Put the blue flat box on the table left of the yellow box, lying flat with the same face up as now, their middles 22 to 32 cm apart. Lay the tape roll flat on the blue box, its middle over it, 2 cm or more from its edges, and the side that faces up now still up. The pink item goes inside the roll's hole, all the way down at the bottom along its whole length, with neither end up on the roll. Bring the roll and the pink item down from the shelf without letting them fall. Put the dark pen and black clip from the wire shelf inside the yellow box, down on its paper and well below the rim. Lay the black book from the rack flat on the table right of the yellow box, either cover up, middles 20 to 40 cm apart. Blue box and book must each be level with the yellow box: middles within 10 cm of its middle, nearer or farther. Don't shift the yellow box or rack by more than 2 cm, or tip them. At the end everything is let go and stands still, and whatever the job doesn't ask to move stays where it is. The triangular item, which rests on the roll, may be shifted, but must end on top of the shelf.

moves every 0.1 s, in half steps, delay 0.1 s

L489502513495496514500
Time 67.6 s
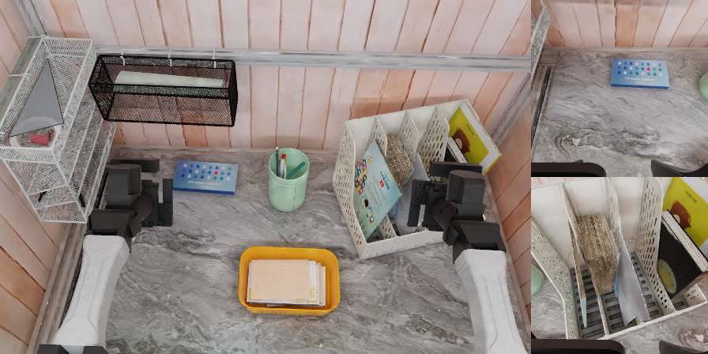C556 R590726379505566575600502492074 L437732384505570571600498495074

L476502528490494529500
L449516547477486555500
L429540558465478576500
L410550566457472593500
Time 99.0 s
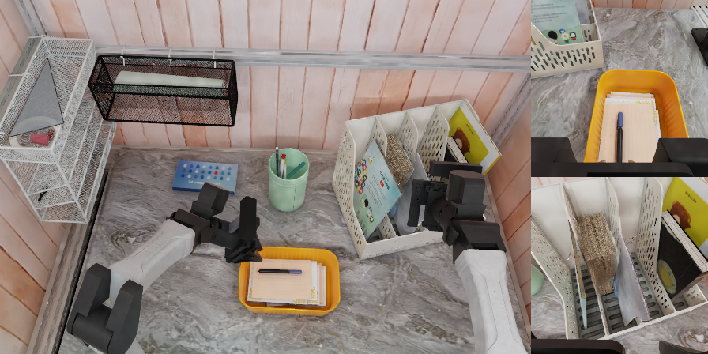C556 R590726379505566575600502492074 L490756369582557507507502400025

L357462547534452504500
L344456543538450506500
L337462528537446510500
L333470516537444512500
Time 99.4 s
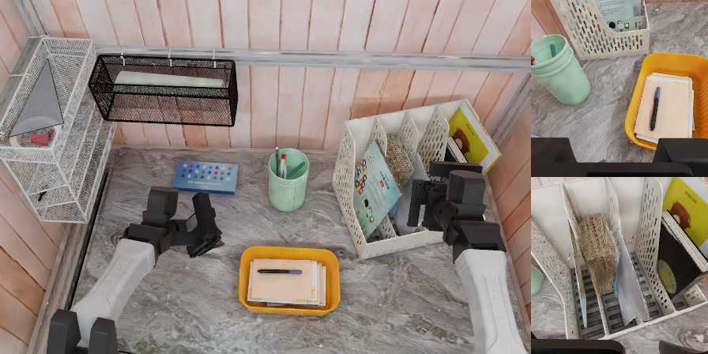C556 R590726379505566575600502492074 L467747376575553540533521408025

L332478498537442516500
L331482486535440520500
L334488466534438524500
L333490456532436526500
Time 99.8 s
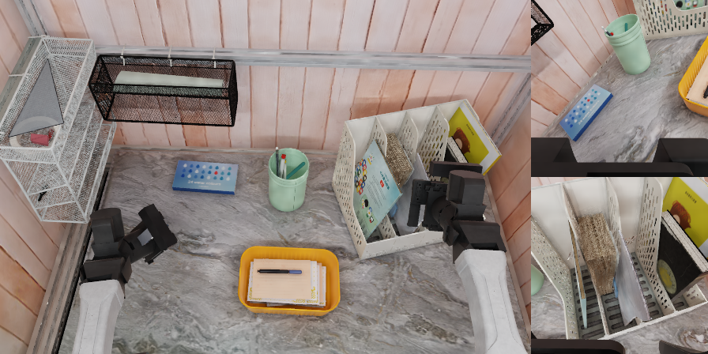C556 R590726379505566575600502492074 L438741375550545574560545433025

L345494453532442530500
L355494457532448534500
L364504476530464540500
L367510494529476544500
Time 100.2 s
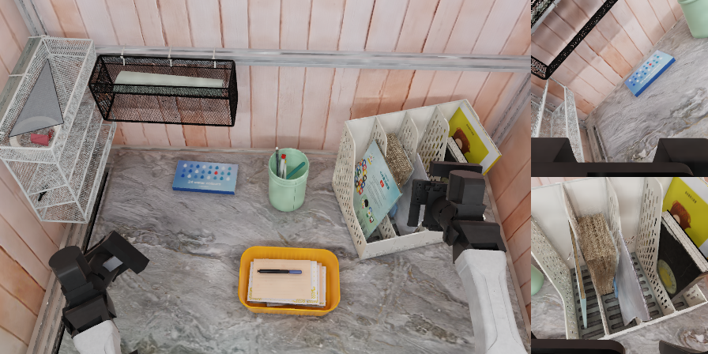C556 R590726379505566575600502492074 L406734368508528596563573473025

L381514513523490547500
L395518522521498545500
L412504531516504539500
L422492535514508529500
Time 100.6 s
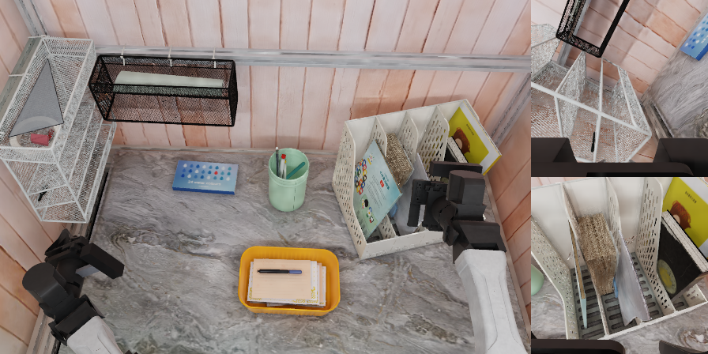C556 R590726379505566575600502492074 L387731372496513599543590490025

L436496536509510519500
L440492536509510513500
L460480530509510511500
L473474522507508510500
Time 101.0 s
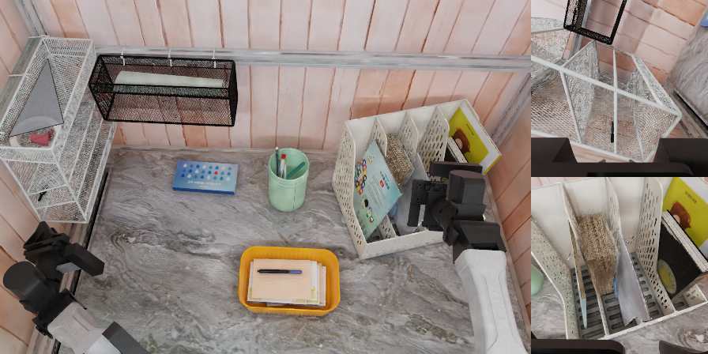C556 R590726379505566575600502492074 L375731377496507600534594495025

L491478515504506508500
L495484510504506506500
L496492508
L498496508
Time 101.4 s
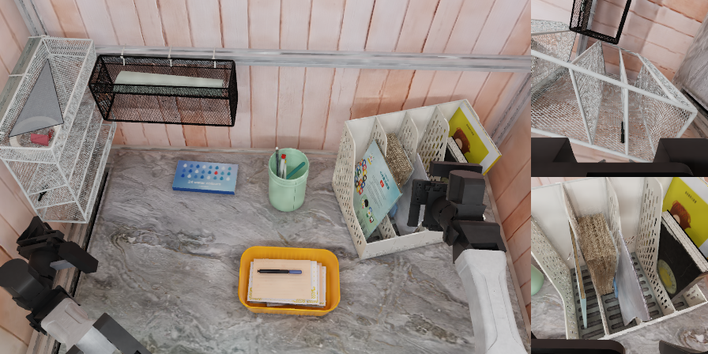C556 R590726379505566575600502492074 L374729378497505600531595496025

L498496508
L498496508
L498496506
L500496504
